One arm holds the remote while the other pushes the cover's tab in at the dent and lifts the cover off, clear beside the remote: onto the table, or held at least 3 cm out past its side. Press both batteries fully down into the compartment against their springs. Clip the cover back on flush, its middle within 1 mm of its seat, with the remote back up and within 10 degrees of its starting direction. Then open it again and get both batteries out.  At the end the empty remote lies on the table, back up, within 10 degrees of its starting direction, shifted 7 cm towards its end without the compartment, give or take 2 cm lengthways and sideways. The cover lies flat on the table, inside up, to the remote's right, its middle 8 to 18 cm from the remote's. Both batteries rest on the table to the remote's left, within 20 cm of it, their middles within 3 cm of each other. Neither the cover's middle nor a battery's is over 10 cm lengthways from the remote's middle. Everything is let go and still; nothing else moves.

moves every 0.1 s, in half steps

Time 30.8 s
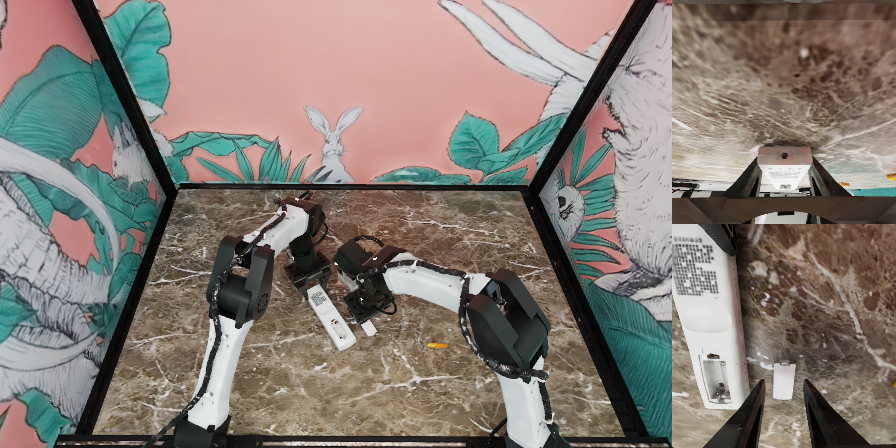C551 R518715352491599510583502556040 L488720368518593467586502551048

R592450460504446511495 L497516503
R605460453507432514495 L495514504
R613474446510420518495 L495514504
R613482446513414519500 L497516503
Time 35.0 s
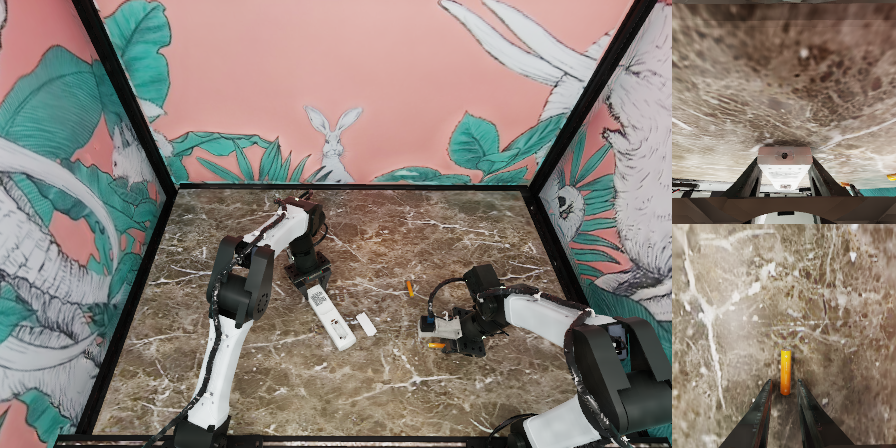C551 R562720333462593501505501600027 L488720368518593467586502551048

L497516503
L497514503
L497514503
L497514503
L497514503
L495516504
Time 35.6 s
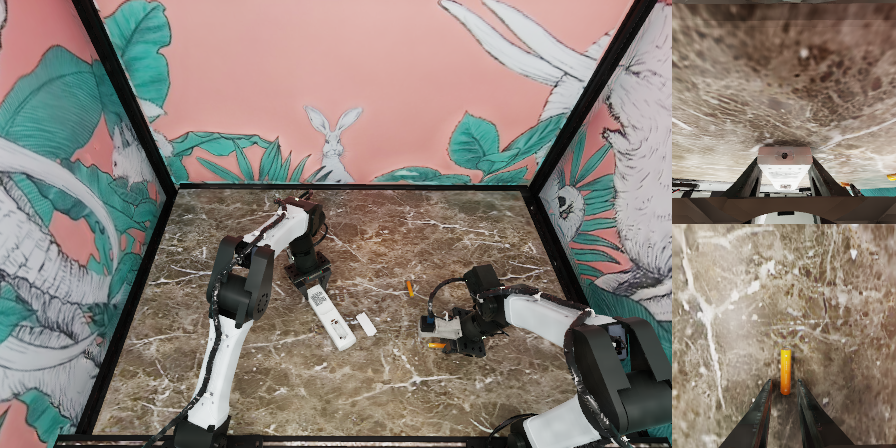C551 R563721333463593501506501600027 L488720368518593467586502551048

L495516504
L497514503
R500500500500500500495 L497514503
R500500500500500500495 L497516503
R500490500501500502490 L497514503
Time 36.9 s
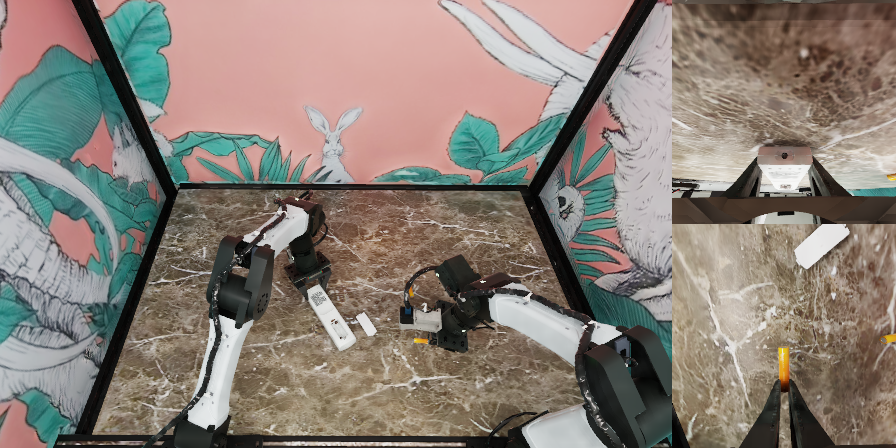C551 R551711333474597502516502599009 L488720368518593467586502551048

R403478512502560468500 L495516504
R398488518503564467500 L495514504
R399490520508568468500 L497514503
R400486522513568470500 L497516503
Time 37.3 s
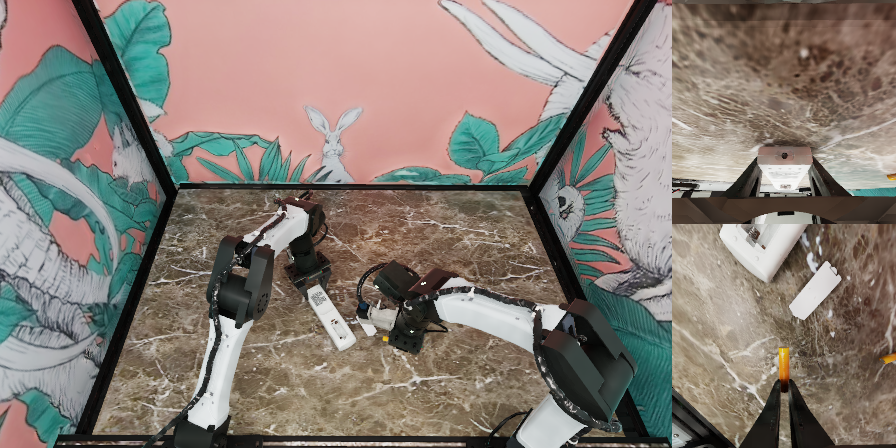C551 R533711333493600506538497592010 L488720368518593467586502551048

R399484520517568471500 L497514503
R400484517519566470500 L497516503
R401484513519564470500 L497514503
R413486511520560472500 L495514504
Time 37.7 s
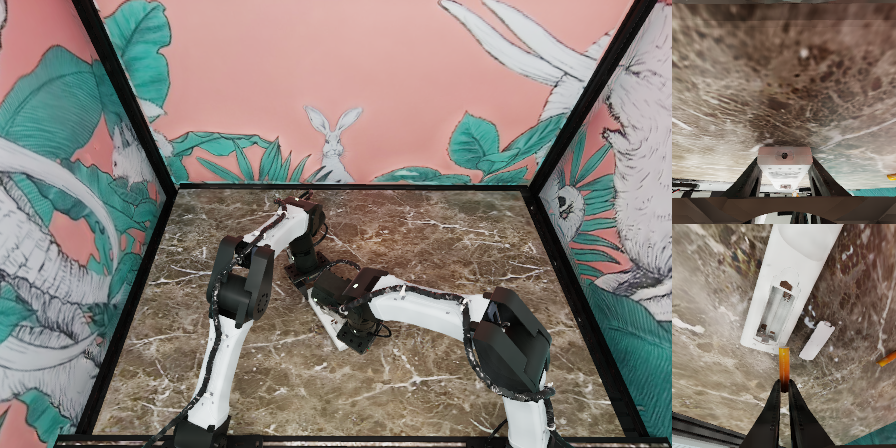C551 R512711336509599513560484578010 L488720368518593467586502551048

R427486508520556472500 L495514504
R459490510517544477500 L497516503
R484492510514534478500 L497516503
R511492509509522484500 L497516503
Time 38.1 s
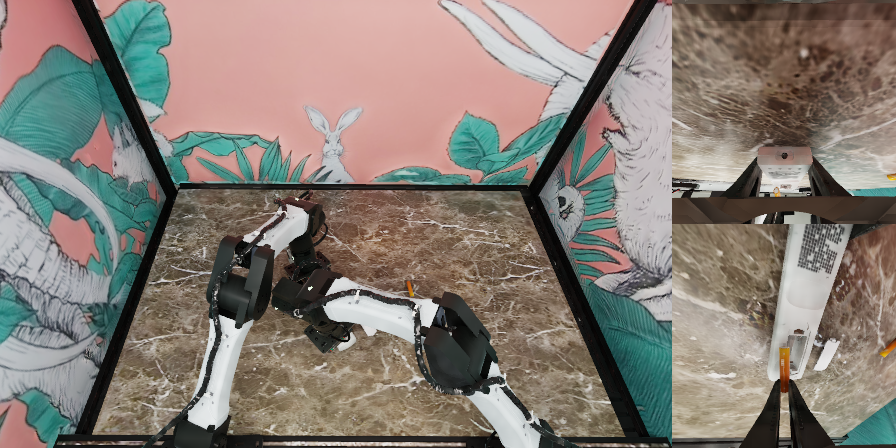C551 R502712337520597517573474563010 L488720368518593467586502551048

R518494509506512487500 L495514504
R516494505506506492500 L497514503
R511494507504502494500 L497516503
R508494506504502494500 L497516503
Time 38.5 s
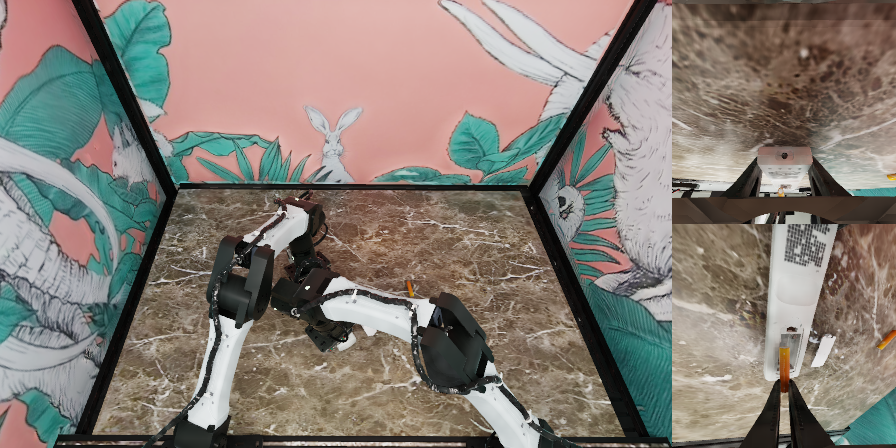C551 R503712337523596517575472560010 L488720368518593467586502551048

R508494506504500494500 L497516503
R508494506504500494500 L497514503
R506494506 L495516504
R504496505 L495516504
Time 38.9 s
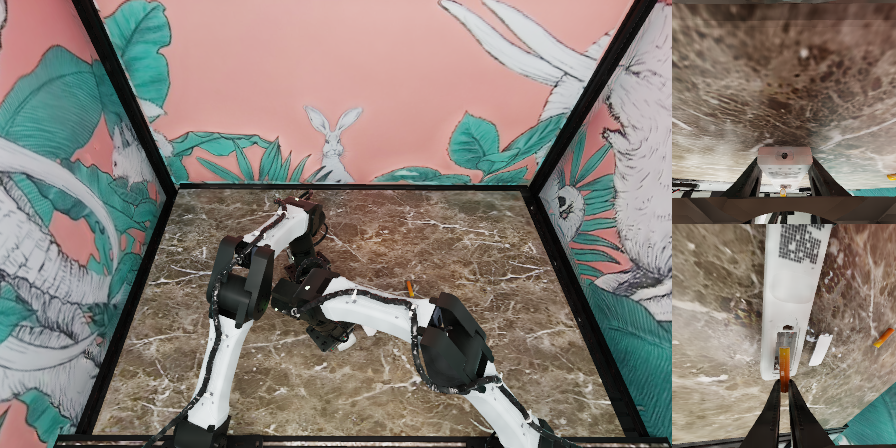C551 R504711338525595518574470560010 L488720368518593467586502551048

R501496504 L497516503
R497496503 L497516503
R497496503 L497514503
R496496501 L497516503
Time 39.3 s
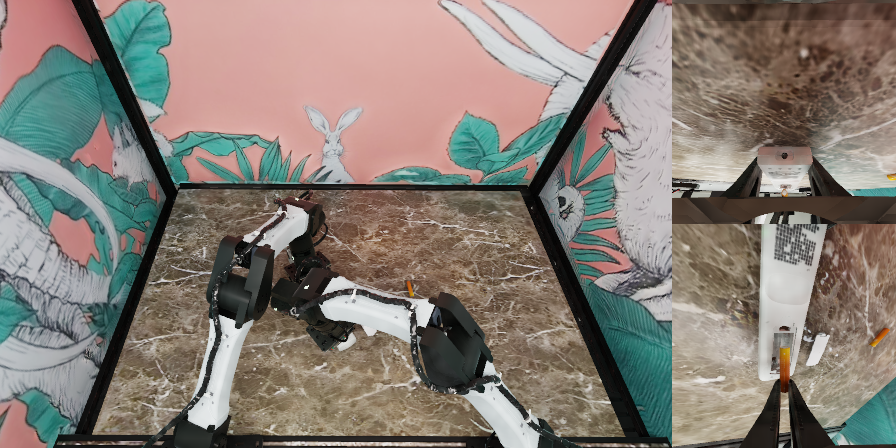C551 R504711338526595519574468559009 L488720368518593467586502551048

L497514503
L495516504
R502504499499500498500 L495514504
R506510498501500496500 L497514503
R506510498 L497516503
R506514498 L497514503
R504518499 L497516503
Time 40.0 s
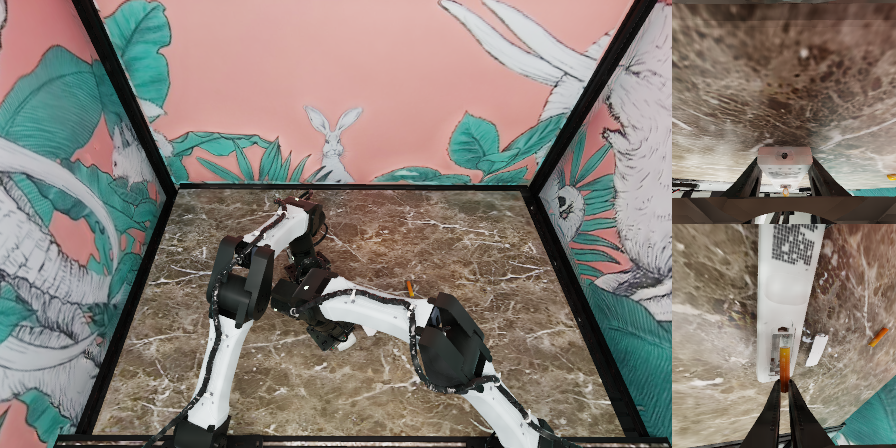C551 R505711339527594519574467559009 L488720368518593467586502551048

R503516497 L497514503
R503516497 L495516504
R505516496 L495516504
R503514497 L497514503
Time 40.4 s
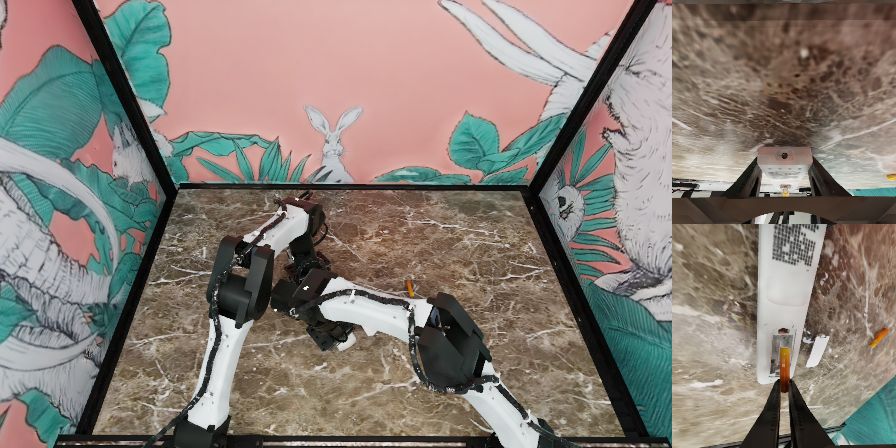C551 R505712339527594519574467559010 L488720368518593467586502551048

R505514496 L497514503
R503510497 L497514503
R501506497 L497516503
L497514503
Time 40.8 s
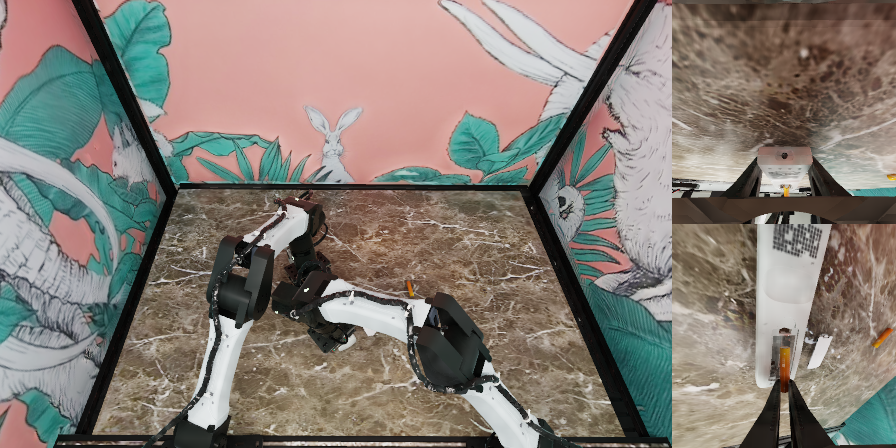C551 R505714338528594519573467559010 L488720368518593467586502551048

L497514503
L495516504
L495514504
L497514503
L497514503
R503502501 L497516503
R505502502 L497516503
R506504504 L497516503
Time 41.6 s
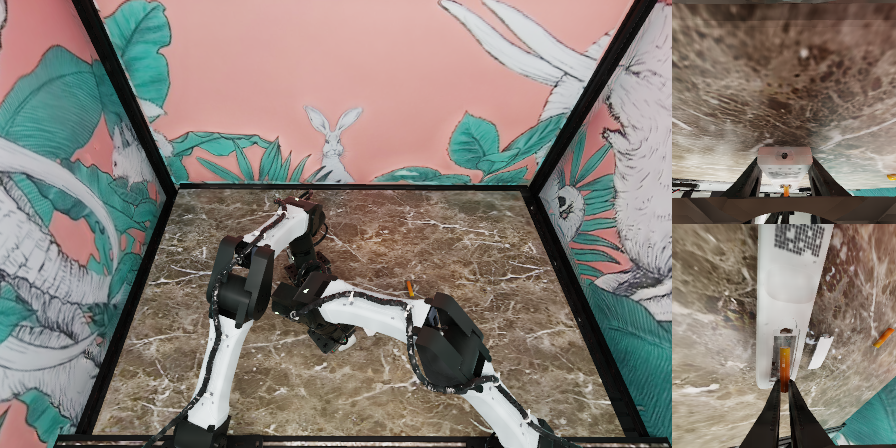C551 R505714338528594519573466559010 L488720368518593467586502551048

R504506505 L497514503
R501502508 L495514504
R498502507 L495514504
R496500508 L497516503
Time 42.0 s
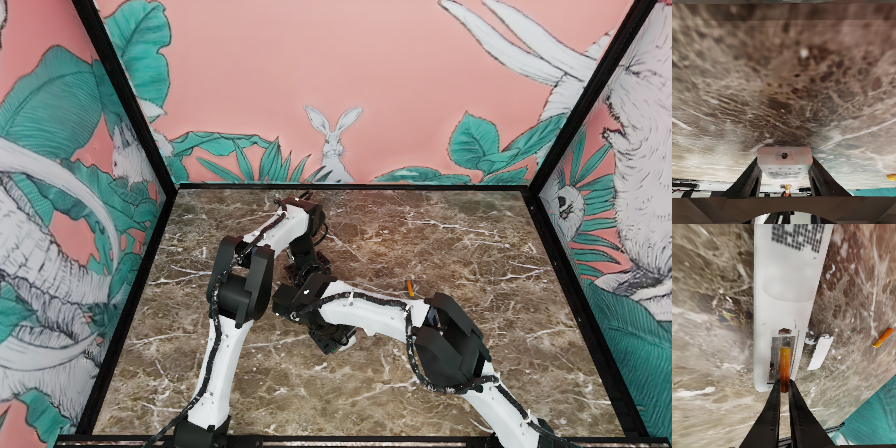C551 R506715338529594519573465559010 L488720368518593467586502551048

R496500508 L497516503
R493502511 L497516503
R492502513501500504500 L497514503
R489502518504500507500 L497514503
R488502519507500508500 L497514503
R486502522508500510500 L497514503
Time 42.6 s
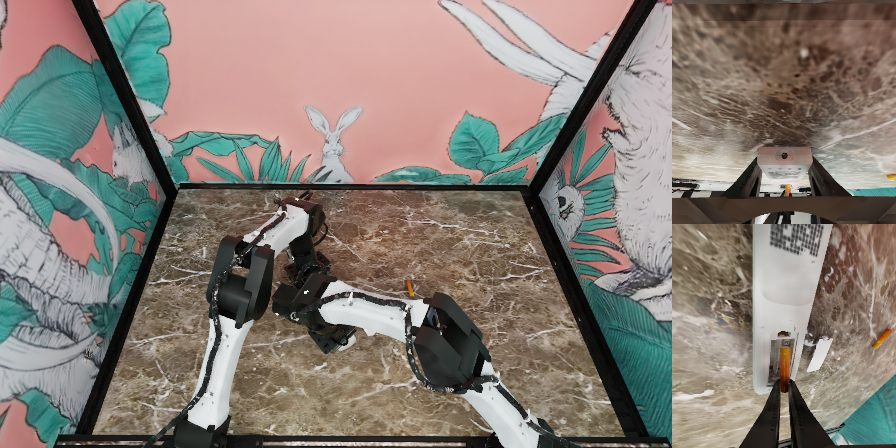C551 R506715339529593521573465559010 L488720368518593467586502551048

R488502521510500509500 L495514504
R489502517510500511500 L495514504
R491502516513500513500 L497516503
R490504514513500514500 L497516503
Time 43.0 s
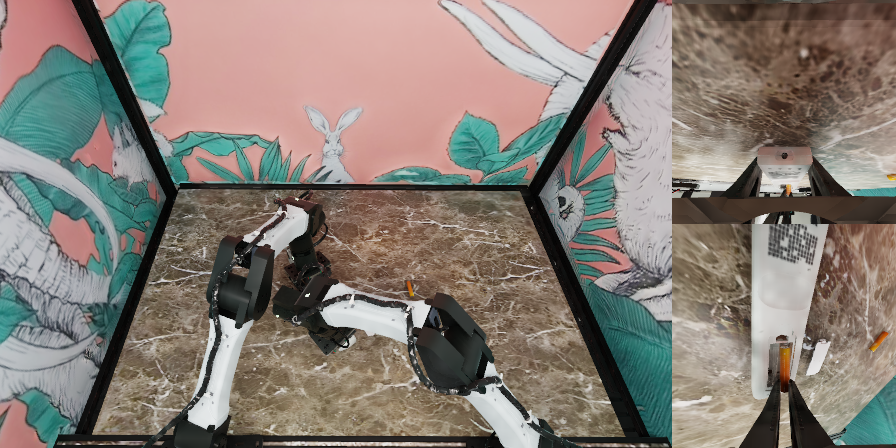C551 R506715340527593525573463558010 L488720368518593467586502551048

R490504514513502514500 L497516503
R491506511513502514500 L497514503
R491506511511502513500 L497514503
R491506511508504512500 L495516504
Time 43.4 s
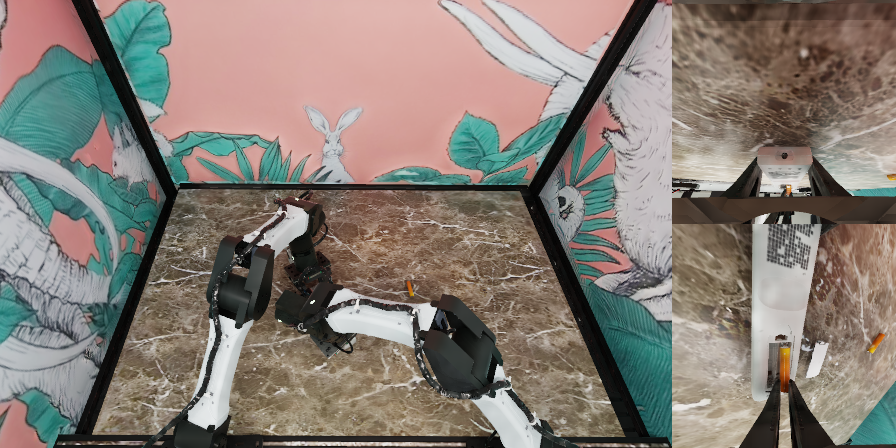C551 R506715340524592531573462557010 L488720368518593467586502551048

R491506510504504511500 L495514504
R493506509503504509500 L497514503
R493506509501504510500 L497514503
R493506509501504508514 L497514503
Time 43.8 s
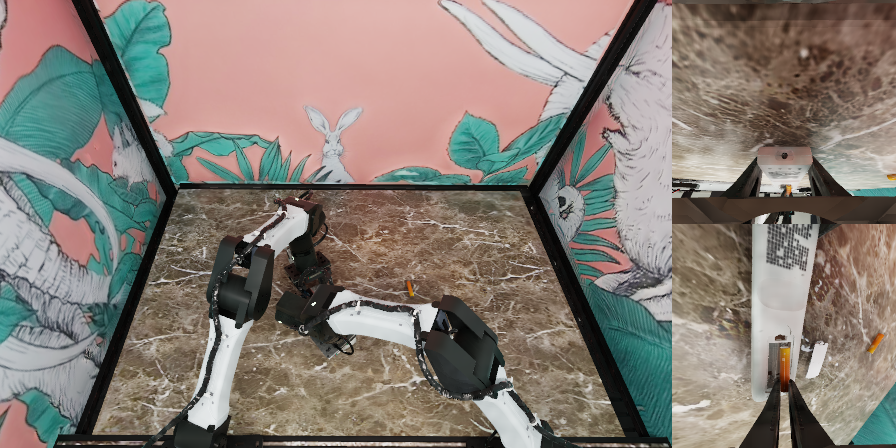C551 R506715340523592532573462556011 L488720368518593467586502551048

R493506509501504508509 L497516503
R492504507501502508505 L495514504
R487502500497502510500 L497516503
R489500499498500507500 L497516503
